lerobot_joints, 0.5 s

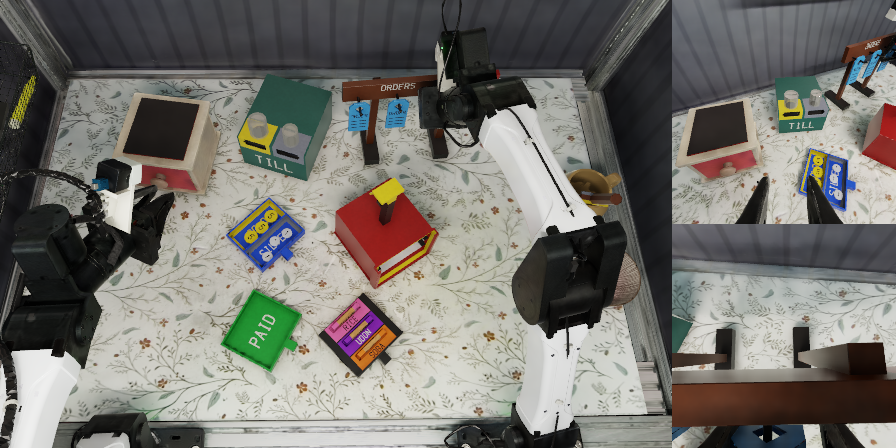R joints 12 125 118 -48 5 7, 548 -195 173, 56 5 -83, 8 -100 -1, 48. L joints 2 56 42 -10 25 10, 336 247 254, 84 -39 -37, -42 -91 1, 24. Camera 1 2 928, 40 -1 -92, -1 -100 1
{"right_j1.pos": 12.0, "right_j2.pos": 125.0, "right_j3.pos": 117.7, "right_j4.pos": -48.2, "right_j5.pos": 4.9, "right_j6.pos": 6.7, "right_grip.pos": 53, "left_j1.pos": 1.9, "left_j2.pos": 55.9, "left_j3.pos": 42.4, "left_j4.pos": -9.8, "left_j5.pos": 25.2, "left_j6.pos": 9.6, "left_grip.pos": 26}

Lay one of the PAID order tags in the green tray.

{"right_j1.pos": 12.4, "right_j2.pos": 125.3, "right_j3.pos": 117.3, "right_j4.pos": -48.0, "right_j5.pos": 4.9, "right_j6.pos": 6.3, "right_grip.pos": 38, "left_j1.pos": 1.9, "left_j2.pos": 55.9, "left_j3.pos": 42.4, "left_j4.pos": -9.8, "left_j5.pos": 25.2, "left_j6.pos": 9.6, "left_grip.pos": 26}
